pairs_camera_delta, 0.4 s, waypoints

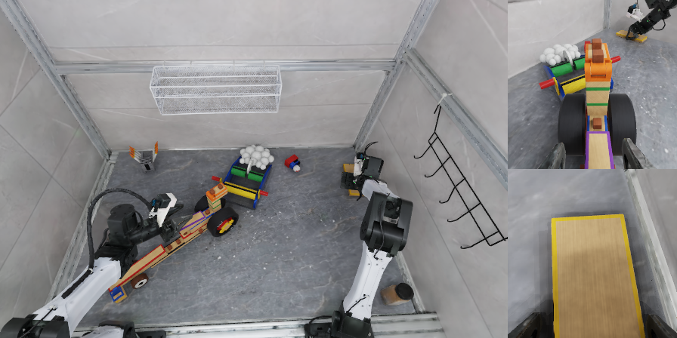R 425 49 1105, 12 -3 99, 99 8 -12, 81. L -217 135 810, 72 -31 63, 66 59 -46, 45. Camera 912, 2 -61 -79

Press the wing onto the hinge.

R: position x=+0 y=-6 z=+5 rotation rx=+1.4 ry=+0.5 rz=+0.1 grip=+1 | L: position x=+0 y=+0 z=+0 rotation rx=+0.1 ry=+0.1 rz=+0.0 grip=+1
